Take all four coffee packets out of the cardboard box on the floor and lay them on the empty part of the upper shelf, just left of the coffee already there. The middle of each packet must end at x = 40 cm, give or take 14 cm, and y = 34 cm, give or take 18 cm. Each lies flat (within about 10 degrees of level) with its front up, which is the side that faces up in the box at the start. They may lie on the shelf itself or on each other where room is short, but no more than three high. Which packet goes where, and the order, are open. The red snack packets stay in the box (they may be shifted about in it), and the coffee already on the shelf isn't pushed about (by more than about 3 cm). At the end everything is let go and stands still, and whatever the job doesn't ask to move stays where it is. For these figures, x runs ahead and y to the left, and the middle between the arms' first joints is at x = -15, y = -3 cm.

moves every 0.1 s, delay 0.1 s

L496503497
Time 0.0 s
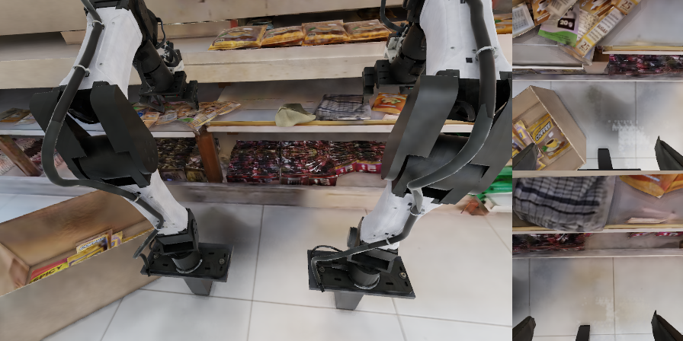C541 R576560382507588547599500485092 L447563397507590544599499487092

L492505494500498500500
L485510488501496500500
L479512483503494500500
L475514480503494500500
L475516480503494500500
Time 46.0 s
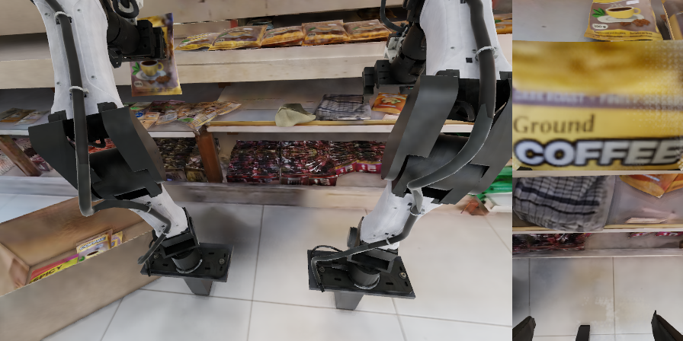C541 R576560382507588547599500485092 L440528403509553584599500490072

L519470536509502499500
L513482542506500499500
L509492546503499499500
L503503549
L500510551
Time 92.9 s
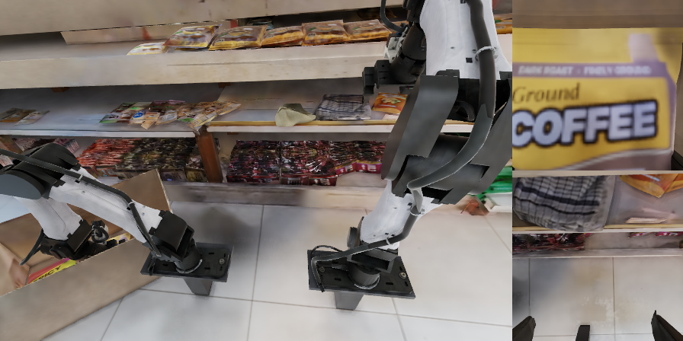C541 R576560382507588547599500485092 L364677353487593535593499537091

L495497503
L495497503
L496497502
L497498501
L498498500
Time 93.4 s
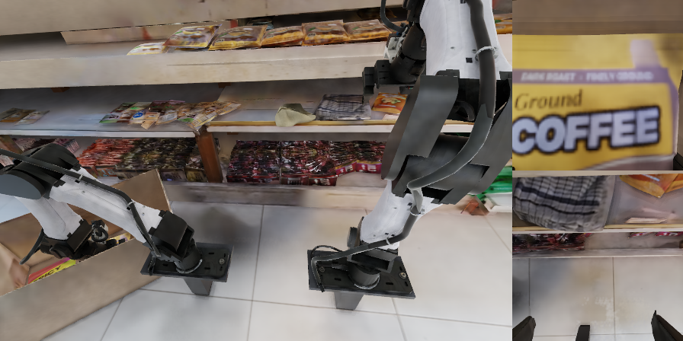C541 R576560382507588547599500485092 L363677354486592536593499537091

L498498500
L498498500
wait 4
L499499500500500501494
L499499500500500501494
L500499500500500500488
L501499500500500500488
L501499500500500500488
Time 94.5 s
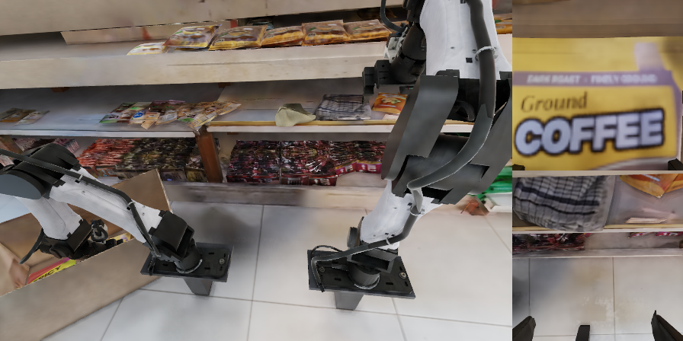C541 R576560382507588547599500485092 L363676354485592536593500537079

L502499500500500500488
L502499500500500500488
L502499500500500500488
L502494500500500500494
L502490500500500500494
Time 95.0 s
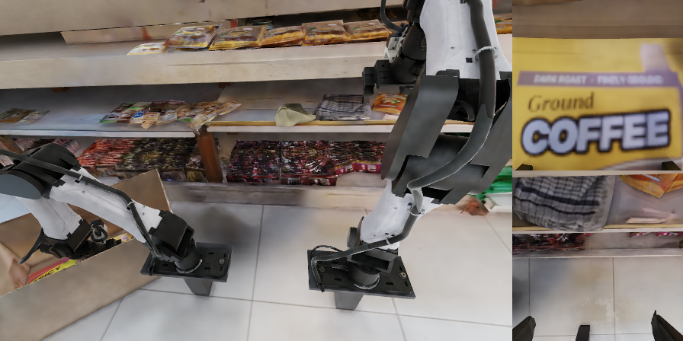C541 R576560382507588547599500485092 L362676354485592536593500537073

L502481500500500500494
L500473500500500500504
L498462501
L498457502
L500456504
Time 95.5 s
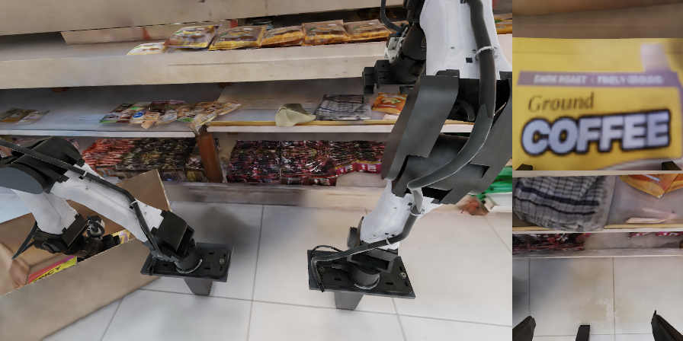C541 R576560382507588547599500485092 L364669354487592536593498537073

L503458505
L503472504
L502486501
L502496499
L504498499
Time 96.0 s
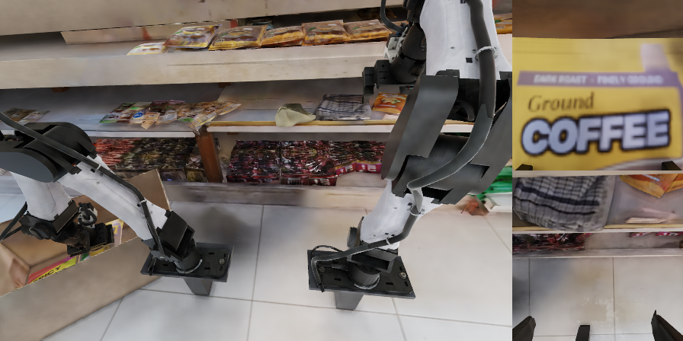C541 R576560382507588547599500485092 L363657356485592537593501536073

L504498499
L504498499
L502497499
L499497499
L498497499
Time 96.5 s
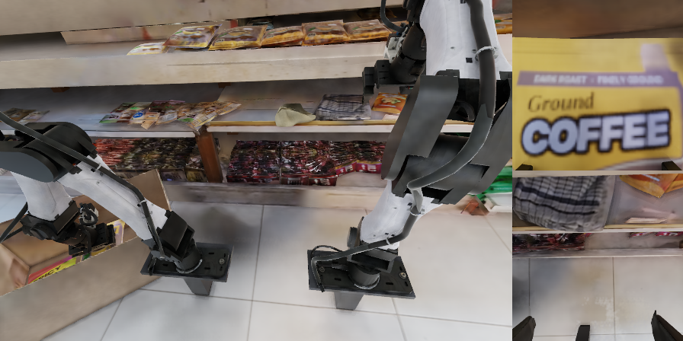C541 R576560382507588547599500485092 L364657356486592536593499537073

hold
hold
hold
L501495501501500500507
L502489503
L504477508504499500500
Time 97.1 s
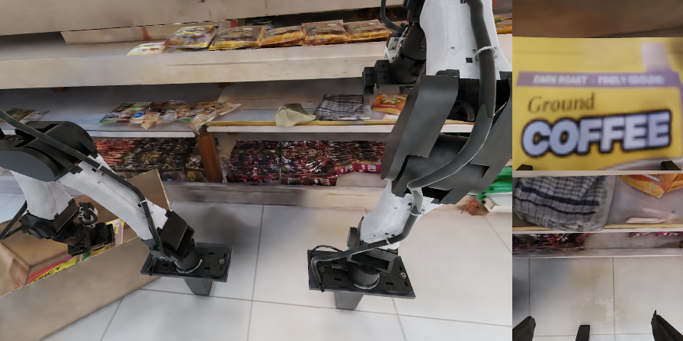C541 R576560382507588547599500485092 L365656356486592536593499537072

L506467513507499501500
L510455518510499500500
L513448522512499500500
L515444524513499500500
L516444524514499500500
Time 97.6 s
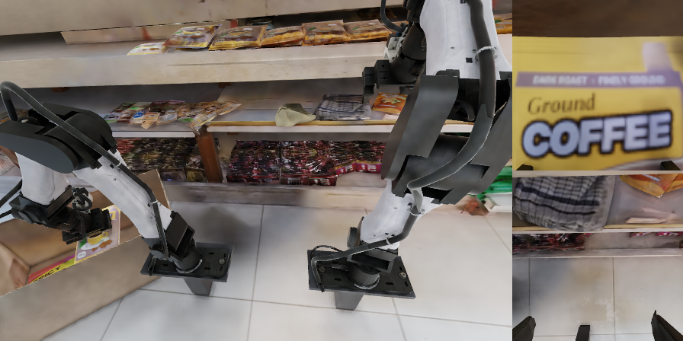C541 R576560382507588547599500485092 L368639359485589542592498538072

L517445525514500500500
L516446527514501501500
L515445529515503501500
L512443531515503502500
L508439532515504503500
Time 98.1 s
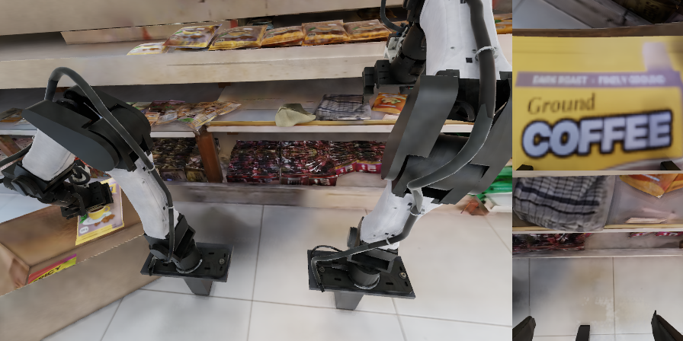C541 R576560382507588547599500485092 L378618367485583554593493537072

L505434534516504504500
L505432535516505505500
L507433535516505504500
L509433534516505504500
L510432533515505503500
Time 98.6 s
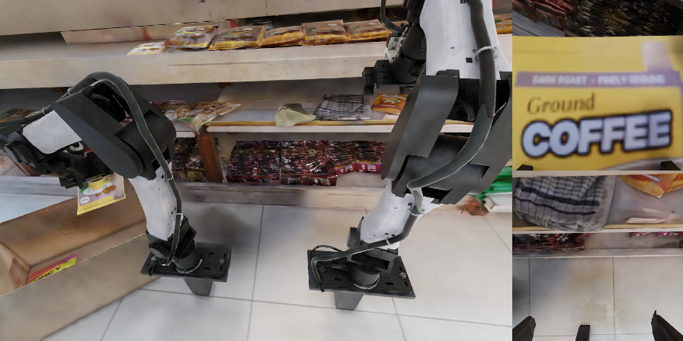C541 R576560382507588547599500485092 L383596378485574566595492531072

L511432532515505503500
L511432532515505503500
L513432531515505503500
L514432531515506502500
L515433532514506502500
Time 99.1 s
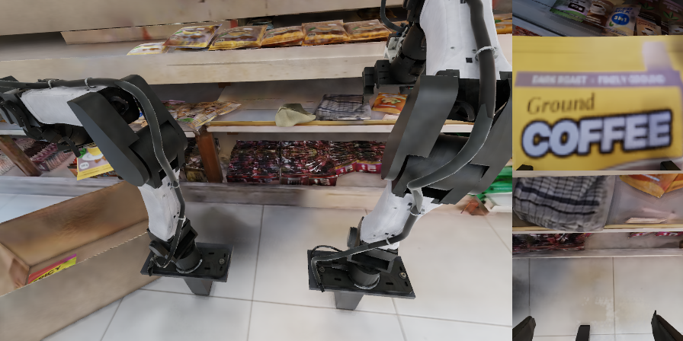C541 R576560382507588547599500485092 L389573389486562577597492524072

L515433532514506502500
L516435532513506502500
L516436532513506501500
L516439534512506501500
L514443536511506500500
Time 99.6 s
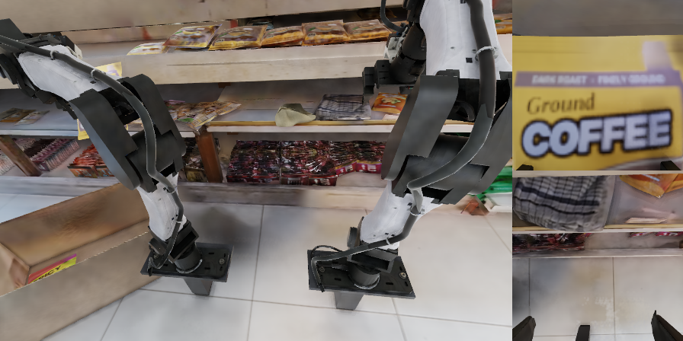C541 R576560382507588547599500485092 L397548400489548587599495515072

L512448538510506499500
L511450538510505499500
L510451539510503500500
L510450540511502501500
L508450543512501502500
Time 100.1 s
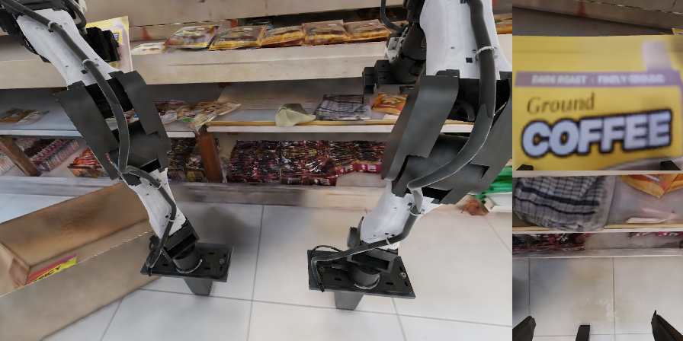C541 R576560382507588547599500485092 L407526413498536593600494504072

L507453545512501503500
L506458549511500503500
L505463552511499503500
L501472553510498502500
L498481551508497502500
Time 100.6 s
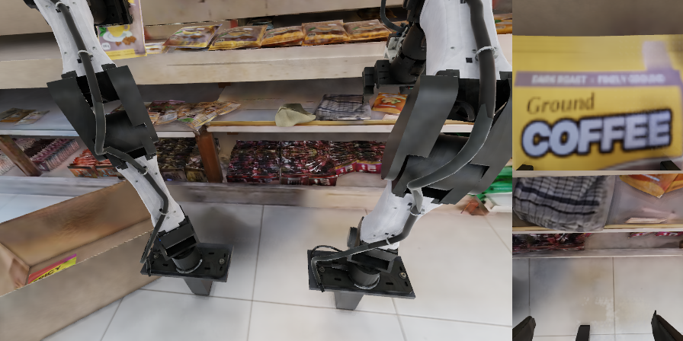C541 R576560382507588547599500485092 L416508431503520598600499497072

L494489540505496501500
L492500536502496501500
L491505535500496502500
L492514532496497502500
L492524529493497502500
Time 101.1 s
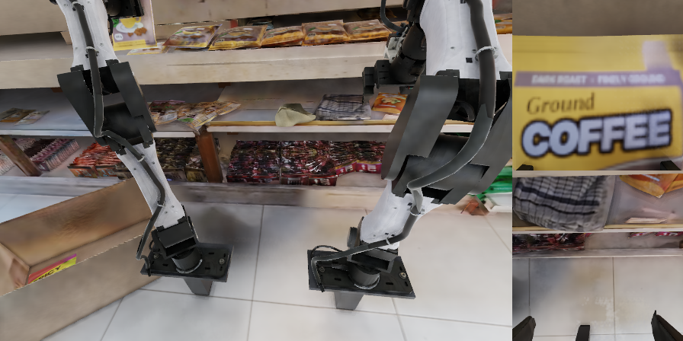C541 R576560382507588547599500485092 L418507444503519598600499497072

L491520521495497502500
L491517520496497504500
L492516518496498504500
L493516519496499504500
L493515520497499504500
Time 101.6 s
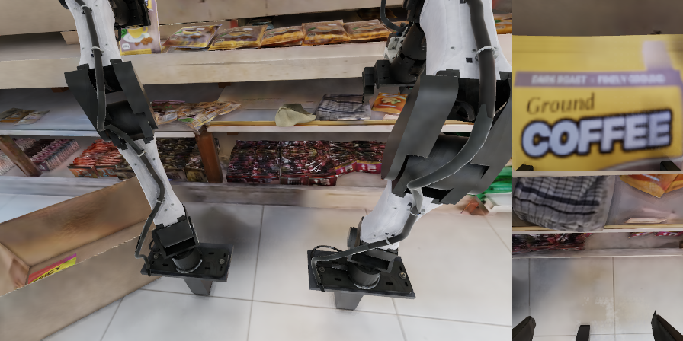C541 R576560382507588547599500485092 L417516449502528596600497499072

L493512520498499504500
L493510519499499504500
L493512520499499503500
L493512519498499503500
L493513520498499502500
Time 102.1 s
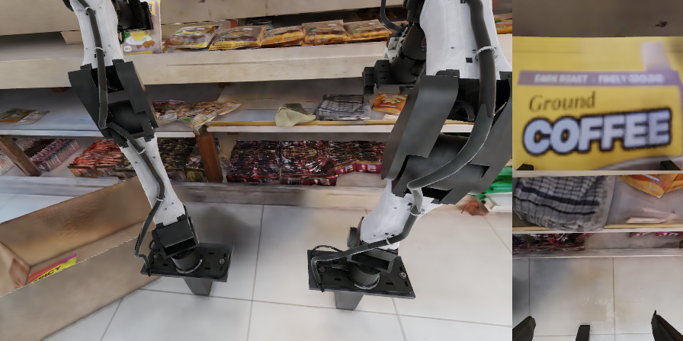C541 R576560382507588547599500485092 L417518451501531595600499499072

L493514521498499502500
L493516520498499502500
L493514518498499502500
L492513517
L492512516
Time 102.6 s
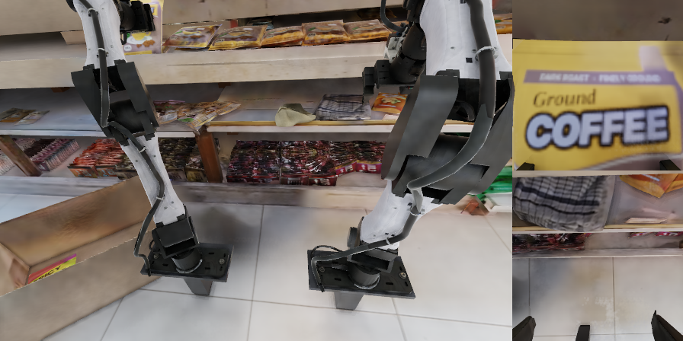C541 R576560382507588547599500485092 L417520453501532595600499499072

L492511516
L492511515
L492510514
L494510512
L495506508
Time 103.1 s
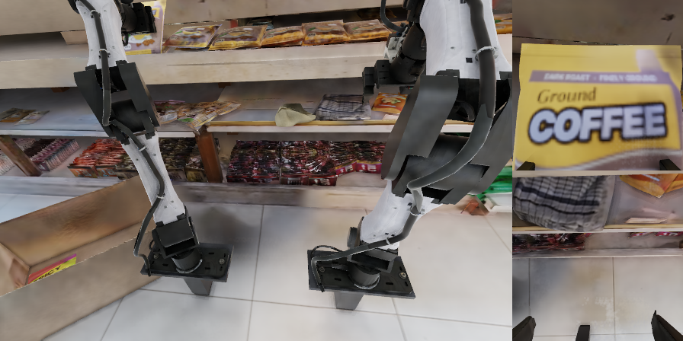C541 R576560382507588547599500485092 L417522455502533594600499499072

L496502505
L497499501
L498496499
L500495498
L500496498501500500507
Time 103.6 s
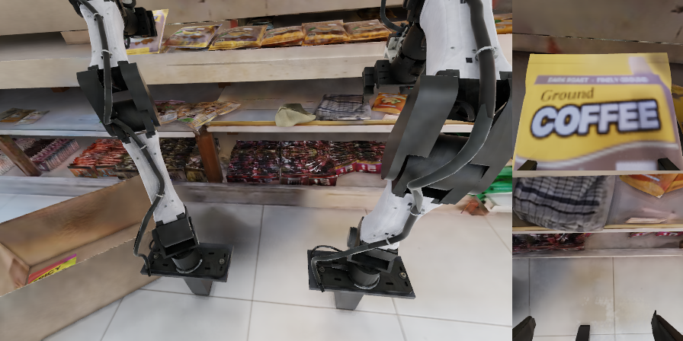C541 R576560382507588547599500485092 L416524457500534594600500500071

L500496498
L501496498
L501497498
L501497498
L501498498
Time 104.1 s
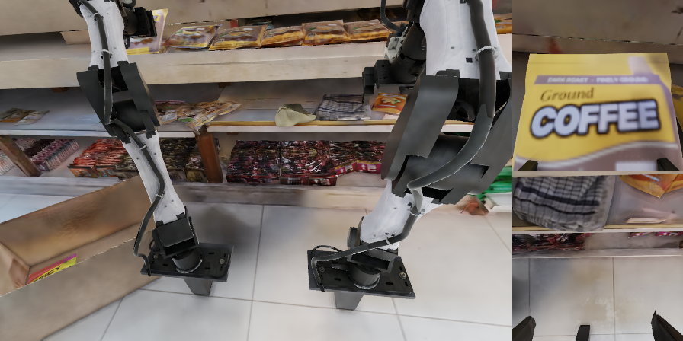C541 R576560382507588547599500485092 L415524458500534594600500500070

L501499498
L501499498
L501498498500501500522
L501498498500501500522
L502497498500501500511
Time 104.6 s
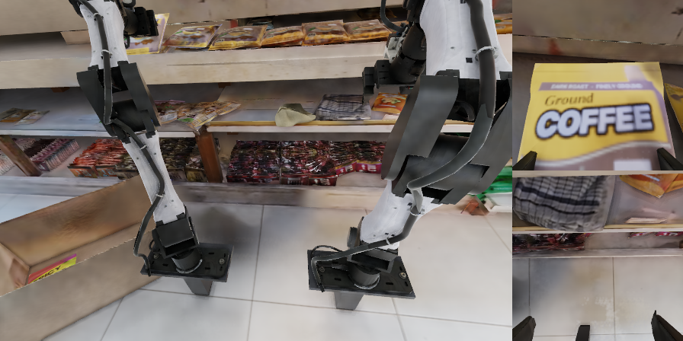C541 R576560382507588547599500485092 L415523458500533594600501500085

L502499498
L502495498501501500500
L502494498502501499500
L502486496506501499500
L502477493509501499500
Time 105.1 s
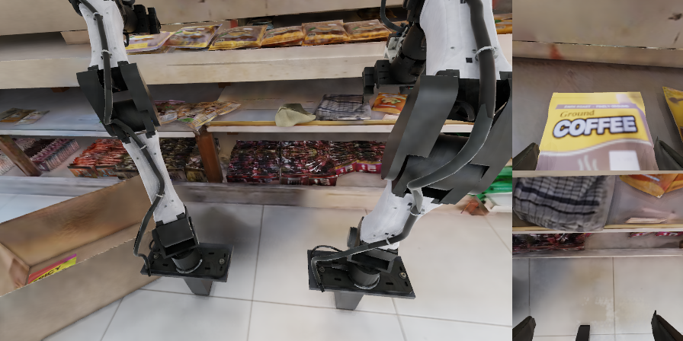C541 R576560382507588547599500485092 L415521458500530595600502500091

L503474484510501498500
L502473479510501497500
L501477470508501496500
L501480464507501496500
L501487465504501496500
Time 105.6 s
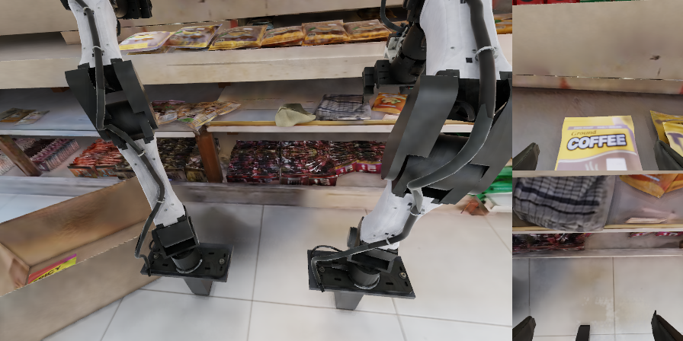C541 R576560382507588547599500485092 L416506450499512599600504500091

L502493470502501496500
L502500478500502496500
L500506485498502496500
L498510493497502496500
L499510495497502496500
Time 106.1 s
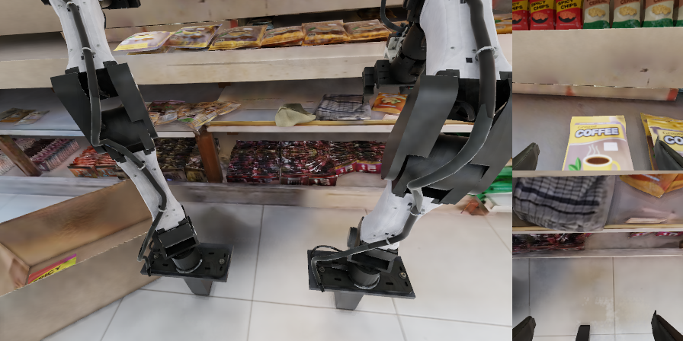C541 R576560382507588547599500485092 L416498437499505600600504501091

L499511495497501496500
L499510494497501496500
L499508493497501497500
L499507493497501497500
L499509493497501497500
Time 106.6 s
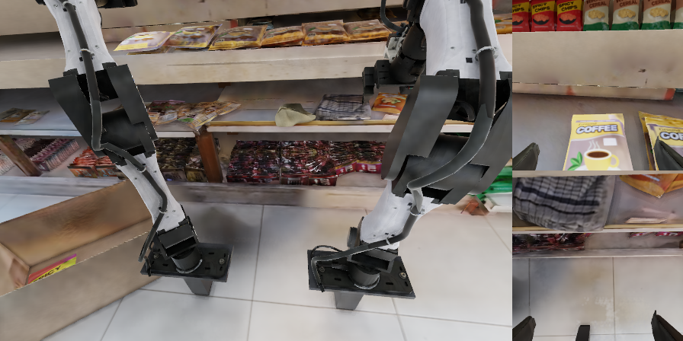C541 R576560382507588547599500485092 L416497434499504600600504500091

L499511495496501496500
L499512498496501496500
L499513501496501496500
L498514502496501496500
L498515502496501496500
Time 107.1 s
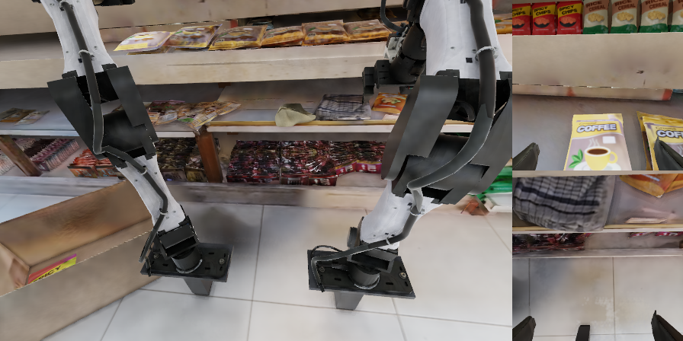C541 R576560382507588547599500485092 L416496432500503600600504500091

L498514502496501496500
L499511502496501497500
L499507502498500498500
L499503502
L499502502
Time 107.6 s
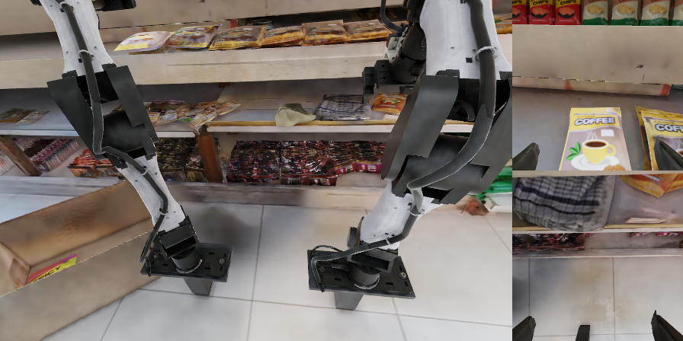C541 R576560382507588547599500485092 L416500432501507600600501499091

hold
hold
hold
hold
hold
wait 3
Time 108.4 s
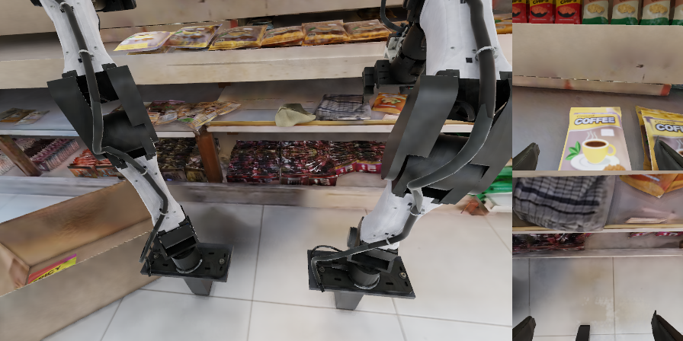C541 R576560382507588547599500485092 L416500432501507600600500499091

hold
hold
hold
hold
hold
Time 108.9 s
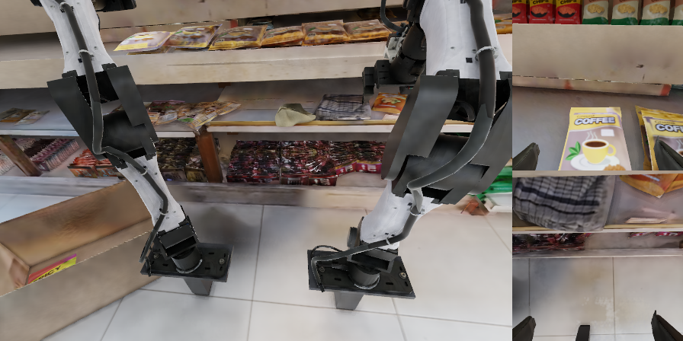C541 R576560382507588547599500485092 L416500432501507600600500499091

done
